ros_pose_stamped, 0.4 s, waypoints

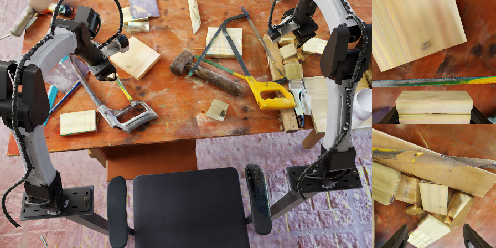R 452 -385 90, -2 0 -100, 94 34 -2, 65. L 405 236 69, 11 -23 -97, -89 -45 0, 73. Camera -223 21 983, 41 -2 -91, -9 -100 -2
right_pose: {position: {x: 0.4523, y: -0.3847, z: 0.0898}, orientation: {x: -0.576, y: -0.818, z: 0.007, w: 0.007}}
right_gripper: {position: 0.0647}
left_pose: {position: {x: 0.4046, y: 0.2357, z: 0.0689}, orientation: {x: 0.844, y: -0.520, z: 0.111, w: 0.071}}
left_gripper: {position: 0.0726}

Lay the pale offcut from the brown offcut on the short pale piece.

right_pose: {position: {x: 0.4592, y: -0.3834, z: 0.0848}, orientation: {x: -0.570, y: -0.822, z: -0.005, w: -0.006}}
right_gripper: {position: 0.0636}
left_pose: {position: {x: 0.4053, y: 0.2413, z: 0.0640}, orientation: {x: 0.841, y: -0.523, z: 0.117, w: 0.068}}
left_gripper: {position: 0.0311}
